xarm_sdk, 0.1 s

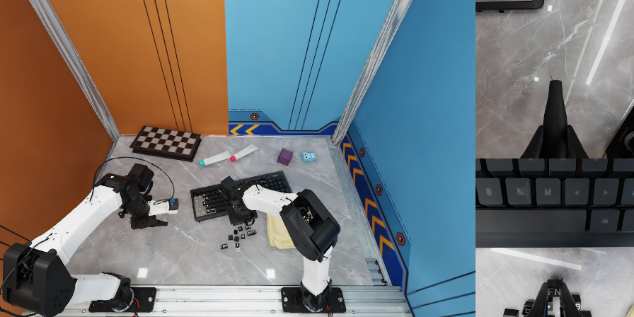R 273 -75 24, 15 2 -99, 25 -97 2, 14. L 217 233 127, 3 -10 -99, -97 -24 -1, 23. Camera -124 -59 885, 64 0 -77, 0 -100 0
right.set_servo_cartesian([273.4, -75.2, 24.4, 178.8, -8.8, 14.6])
right.set_gripper_position(123)
left.set_servo_cartesian([216.7, 232.6, 126.6, -179.7, -6.2, -76.3])
left.set_gripper_position(207)

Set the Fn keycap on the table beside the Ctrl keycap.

right.set_servo_cartesian([271.8, -78.1, 24.6, 179.1, -9.2, 15.0])
right.set_gripper_position(92)
left.set_servo_cartesian([216.9, 232.4, 126.7, -179.6, -6.2, -76.3])
left.set_gripper_position(0)
